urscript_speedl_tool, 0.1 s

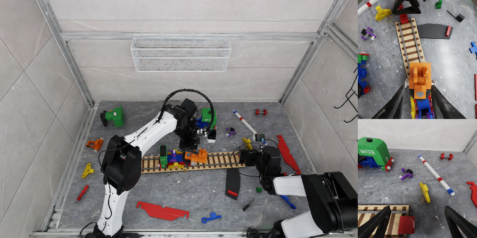R 339 804 492, -4 45 89, 100 -3 7, 94. L 83 743 460, 49 87 -5, -16 3 -99, 47. Camera 888, 1 77 64, 100 -1 0

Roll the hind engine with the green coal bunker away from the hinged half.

speedl(in_tool([0.000, 0.000, 0.000, 0.00, 0.00, 0.00]), a=5) # right
rq_move(0) # right
speedl(in_tool([0.006, -0.007, -0.003, 0.02, 0.01, -0.02]), a=5) # left
rq_move(129) # left
